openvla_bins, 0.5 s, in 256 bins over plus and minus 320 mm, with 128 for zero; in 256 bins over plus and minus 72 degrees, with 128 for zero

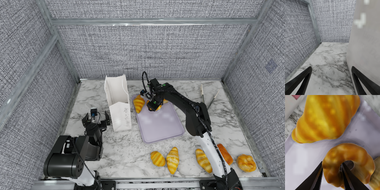R 62 82 1029, -24 47 85, 57 -64 51, 42. L -261 108 873, -20 -67 71, 98 -10 18, 93. Camera 880, 0 -63 -78

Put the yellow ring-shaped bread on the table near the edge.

131 141 89 127 110 104 108 128 128 128 128 128 128 255
